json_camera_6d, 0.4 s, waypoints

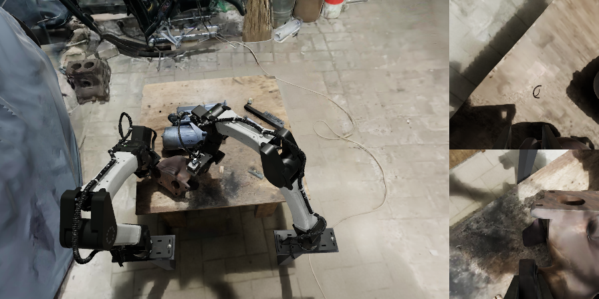R -81 70 924, -33 77 55, -85 -50 18, 15. L -291 59 976, -14 18 97, 66 -72 22, 29. Camera 931, -2 -51 -86
{"right": {"position": [-0.081, 0.070, 0.924], "rotation": [-0.416, 0.405, -0.814, -0.846, -0.501, 0.183], "gripper": 0.015}, "left": {"position": [-0.291, 0.059, 0.976], "rotation": [-0.743, -0.669, 0.016, 0.655, -0.722, 0.222], "gripper": 0.029}}

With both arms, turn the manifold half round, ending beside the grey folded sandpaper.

{"right": {"position": [-0.091, 0.091, 0.932], "rotation": [-0.371, 0.249, -0.895, -0.835, -0.512, 0.204], "gripper": 0.000}, "left": {"position": [-0.300, 0.089, 0.993], "rotation": [-0.745, -0.667, 0.029, 0.639, -0.700, 0.318], "gripper": 0.000}}
